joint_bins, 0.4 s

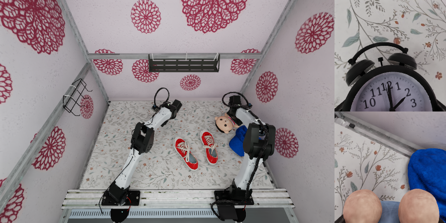R joints -7 116 90 -37 29 49, 470 -442 112, 35 -53 -77, -88 -48 -6, 74. L joints -33 145 131 -64 -35 -87, 499 98 72, 46 38 -80, 80 -57 19, 83. Camera -122 57 890, 64 0 -77, 0 -100 0

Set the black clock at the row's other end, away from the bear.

128 128 128 128 128 128 92 128 128 128 128 128 128 115
